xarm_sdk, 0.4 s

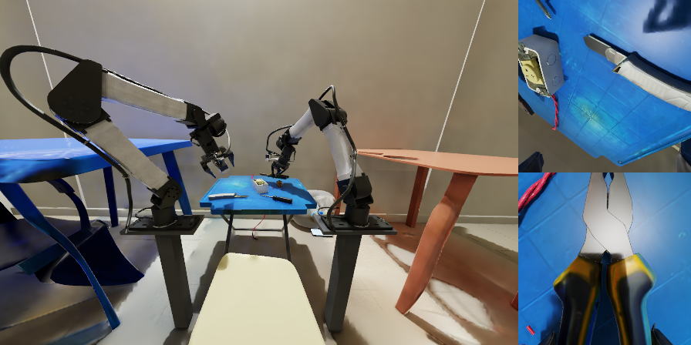R 426 -99 58, 22 34 -91, 80 -59 -3, 59. L 202 161 147, 39 -28 -88, -37 82 -43, 88. Camera -417 2 301, 97 0 -26, 0 -100 0
right.set_servo_cartesian([426.4, -99.2, 57.5, -178.1, -24.1, 52.7])
right.set_gripper_position(551)
left.set_servo_cartesian([202.0, 161.0, 146.7, -153.7, 12.4, -149.5])
left.set_gripper_position(816)

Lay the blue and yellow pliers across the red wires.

right.set_servo_cartesian([450.8, -22.1, 79.6, -179.5, -29.0, 75.5])
right.set_gripper_position(171)
left.set_servo_cartesian([202.0, 161.0, 146.9, -153.7, 12.4, -149.5])
left.set_gripper_position(813)
